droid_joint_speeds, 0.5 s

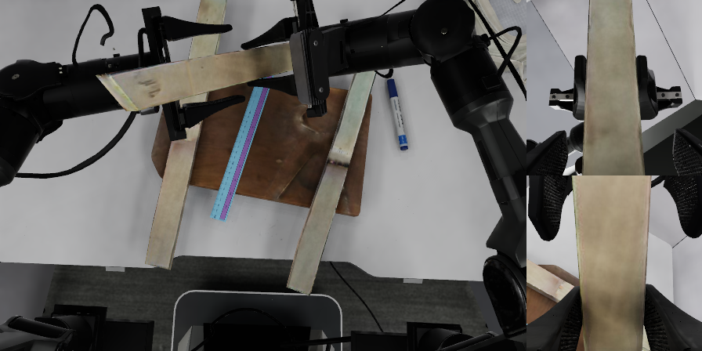R joints 20 108 -99 60 67 -114, 363 11 331, 4 88 -47, 86 20 46, 38. L joints -11 89 -67 -95 64 -42, 340 42 371, 26 -96 -8, 86 19 47, 72. Camera 102 -9 859, 22 1 -98, 4 -100 0

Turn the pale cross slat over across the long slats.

[-0.05, -0.03, 0.00, -0.03, 0.06, 0.03, 1.00, 0.43, -0.23, 0.24, 0.18, 0.06, 0.17, 0.28]
